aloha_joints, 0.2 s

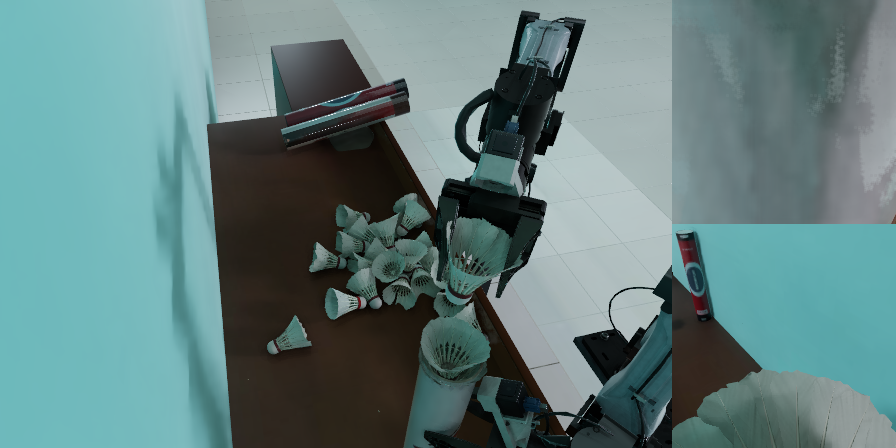R joints 53 108 104 -6 -1 0, 354 239 512, 58 80 -18, 81 -59 -1, 54. L joints 30 107 24 69 72 13, 346 248 250, 74 -67 -7, -67 -74 2, 66. Camera 552 524 875, -17 -72 -68, -97 23 0
[0.530, 1.861, 0.412, 1.197, 1.253, 0.224, 0.71, 0.919, 1.880, 1.809, -0.109, -0.024, 0.002, 0.59]

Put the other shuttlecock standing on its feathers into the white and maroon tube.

[0.530, 1.861, 0.412, 1.197, 1.253, 0.224, 0.64, 0.924, 1.911, 1.847, -0.103, -0.006, 0.002, 0.53]
